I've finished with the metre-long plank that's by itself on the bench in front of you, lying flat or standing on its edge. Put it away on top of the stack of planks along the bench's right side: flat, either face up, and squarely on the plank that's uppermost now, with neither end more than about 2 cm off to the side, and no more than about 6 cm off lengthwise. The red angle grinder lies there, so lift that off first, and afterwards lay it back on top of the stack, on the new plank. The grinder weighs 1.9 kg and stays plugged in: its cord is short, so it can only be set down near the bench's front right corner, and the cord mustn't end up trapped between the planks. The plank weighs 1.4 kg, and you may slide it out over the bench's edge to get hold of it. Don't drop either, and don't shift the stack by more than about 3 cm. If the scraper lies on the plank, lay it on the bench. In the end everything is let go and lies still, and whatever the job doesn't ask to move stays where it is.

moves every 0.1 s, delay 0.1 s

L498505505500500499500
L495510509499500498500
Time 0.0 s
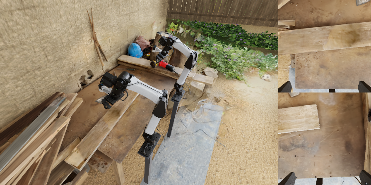C540 R547658562463590524554500584095 L454657411461589524553501585095

L491521517498499496500
L486530524497498494500
L485531524497497494500
L483531524497495494500
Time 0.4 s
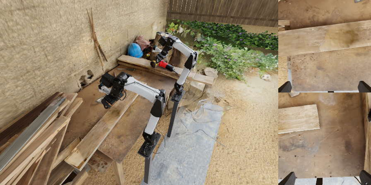C540 R547658562463590524554500584095 L452664417465591523555500583095

L483530523497495495500
L483531525497495495500
L487524518497495496500
L487524518497495496500
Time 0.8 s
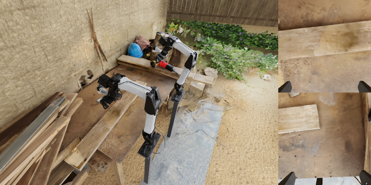C540 R547658562463590524554500584095 L447673425471594520554499584095

L487526520497495496500
L485531524496496494500
L488524519497497496500
L487522519497496496500
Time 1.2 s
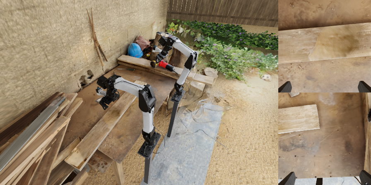C540 R547658562463590524554500584095 L444683432477596516552499585095

L486518521498496497500
L483523527498496496500
L487520520498497497500
L488522519497497496500
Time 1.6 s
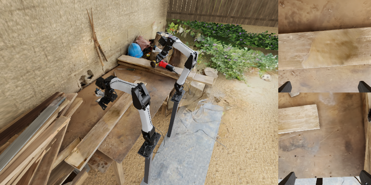C540 R547658562463590524554500584095 L440691439481597513551498586095

L488521520497496496500
L485525526496496495500
L491522519496497495500
L492524518496497495500
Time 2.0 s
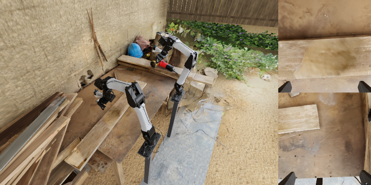C540 R547658562463590524554500584095 L435698447485598511549498587095

L491523518496497495500
L487526523496497494500
L493524517495497494500
L498524513495497493500
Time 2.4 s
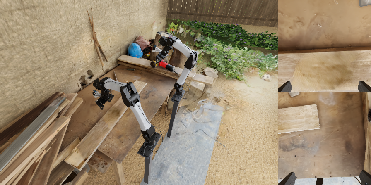C540 R547658562463590524554500584095 L430706455487599509548498588095

L501520510495497493500
L498517511496498494500
L500518509495498493500
L503517506495498493500
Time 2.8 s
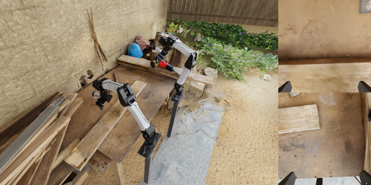C540 R547658562463590524554500584095 L427711461490599507547498588095

L506514504495498493500
L507512502496499494500
L507510501496499494500
L506511501496499494500
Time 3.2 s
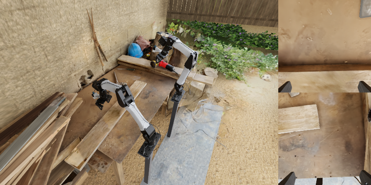C540 R547658562463590524554500584095 L426715463493600506546498589095

L506512502496499494500
L507513501496499494500
L509511499496499494500
L509508497496499495500
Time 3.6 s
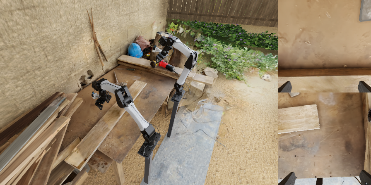C540 R547658562463590524554500584095 L425717465494600505546499589095

L509505497497499495500
L508505497497499496500
L508505497497499496500
L508506497497499496500
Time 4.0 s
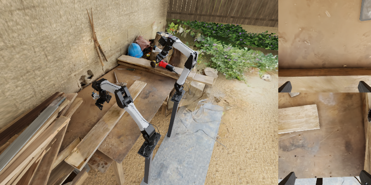C540 R547658562463590524554500584095 L425717465494600504545499589095

L507505497497499496500
L505504498498500497500
L503501499
hold
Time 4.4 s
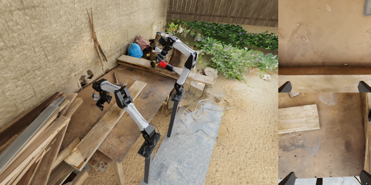C540 R547658562463590524554500584095 L427718464498600502545500589095

hold
hold
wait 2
R504502506 L499506501
R507503512501501501500 L500511500
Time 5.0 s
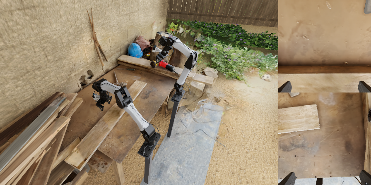C540 R548658562463590524554500584095 L427718464498600501545500589095

R514507523502503502500 L499520501501500502500
R517510530502502503500 L500527501
R516508530503501504500 L497521503503500505500
R515506531505500505500 L494506506505500507500
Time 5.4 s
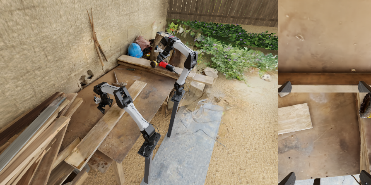C540 R554661569465590526560500580095 L429728462502600498545501589095

R513506532505499506500 L495497506506499508500
R515507534505499506500 L499491503505499506500
R508504525505498505500 L501488502504499505500
R507506526504497505500 L513489499502500500500
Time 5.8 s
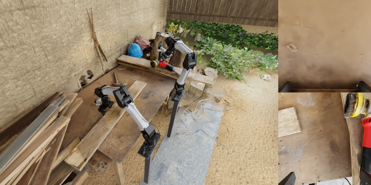C540 R562664580464588531565499576095 L428733463498600501545500589095

R508508530504498505500 L525491496500500496500
R515511537504500505500 L537492492498501493500
R509509528503499504500 L537492491497501491500
R508508527503498504500 L545493490496501488500
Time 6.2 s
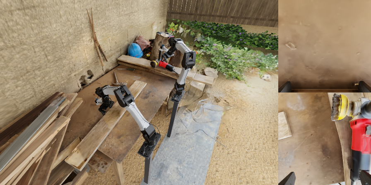C540 R567667589462586535567499574095 L429732463495600503545500589095

R510507530504499505500 L552495488495501486500
R515509536504500505500 L560496486494502484500
R510507528504500504500 L556497486494502484500
R509507528504499504500 L556498486494502484500
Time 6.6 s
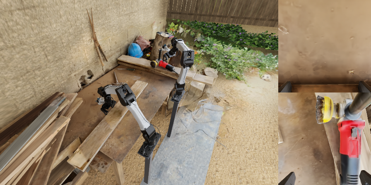C540 R573670598462584538570499572095 L435731463496600503545499589095

R510506531504499505500 L557499485493502485500
R513508533504500505500 L557498483493502485500
R512506531504501505500 L563498483493502484500
R507499526505499504500 L566498482493503484500
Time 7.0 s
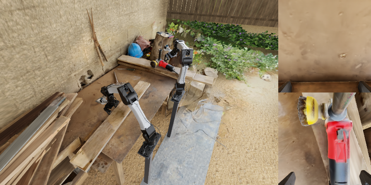C540 R579674607461583540572501570095 L442731464498600502547499588095

R501494517505498504500 L571497481492503483500
R498493512505498503500 L573497481491502482500
R496492507504498503500 L573497481491501482500
R496492505504498502500 L573496479490501482500
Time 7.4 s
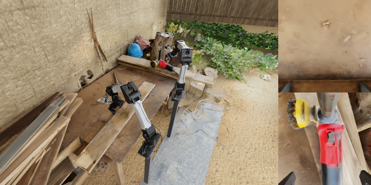C540 R581675611460581542572500569095 L453730463502600500550499587095

R496493504503498502500 L573496477490500481500
R497493503503498502500 L573495477490499481500
R497494503502498502500 L573495476490499481500
R498495502 L573493475489498481500
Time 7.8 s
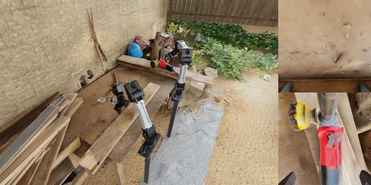C540 R580675611458580542572500570095 L466730463507600497552499585095

R499496502 L573492475489498481500
L571491475489497482500
L570491475489497482500
L570490475489496482500
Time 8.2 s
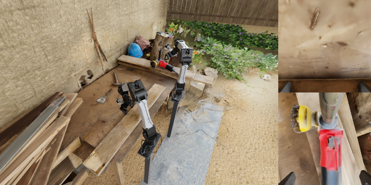C540 R580673612457579543571500571095 L479730463513599493554499584095

L569490475490496482500
L568489475490496482500
L567489475490496483500
L565488476490495483500
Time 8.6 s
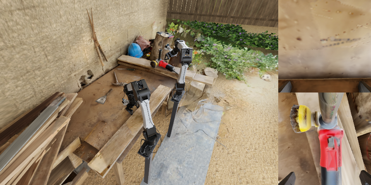C540 R580673612457579543571500571095 L493730462519598489556498583095

L561488476490495485500
L555488476491494486500
L544488477492494488500
L538488477492494489500
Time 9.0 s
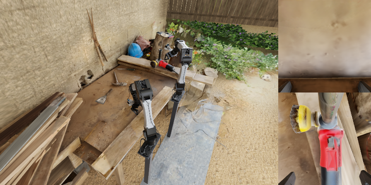C540 R580673612457579543571500571095 L504730461523596487557498582095

L535488479493495490500
L530489480494495490500
L526489481494495491500
L519490483495495493500
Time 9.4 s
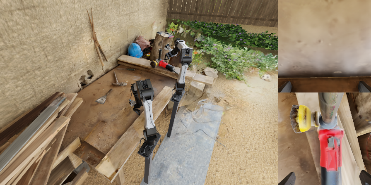C540 R580673612457579543571500571095 L508730460524596486556498583095

L515491485496496494500
L512491486496496495500
L509491487497497497500
L507492488497497498500
L504492489498497499500
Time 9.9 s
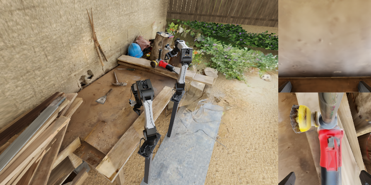C540 R580673612457579543571500571095 L508730460524596486555498584095

L503492489498497499500
L504492489498497499500
L504492489
L504492489
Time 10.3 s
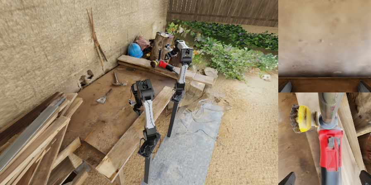C540 R580673612457579543571500571095 L508730460524596486554499584095

L504492489
L504492489
L504493489
L504495490497499498500
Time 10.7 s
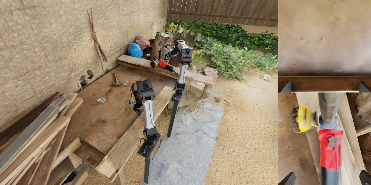C540 R580673612457579543571500571095 L508729460524596487553498585095

L504498491497499498500
L501501495
L498502502
L497501505502502502500
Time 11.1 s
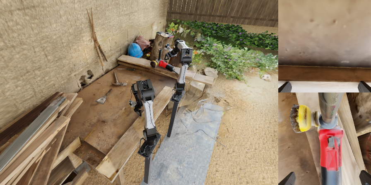C540 R580673612457579543571500571095 L510728456527595483551501586095

L497501505502502502500
L497501505502501502500
L496501505502501502500
L497501505
L497501505
L497501505
L498501504
L498501504
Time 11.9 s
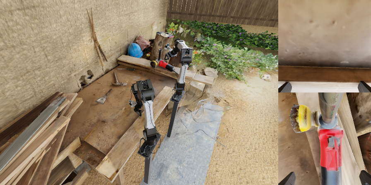C540 R580673612457579543571500571095 L509728456526595484552500586095

L498501504
L498500504
L498500503
L498500503
L499500503
L499500503
hold
L502499498
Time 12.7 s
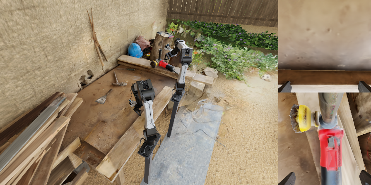C540 R580673612457579543571500571095 L508728458524596486552499585095

L503499495
L503499495
L503499495
R500511504 L500496498499500499500
R499522508500501500500 L497493502500500500500
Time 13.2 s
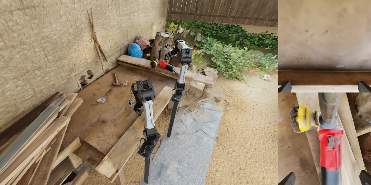C540 R580673612457579543571500571095 L508728458524596486552499585095

R498536513500502500500 L493487503501499501500
R497547516 L490482501
R497547519501503500500 L489480497500497500500
R494542521503503500494 L480476488499493501500
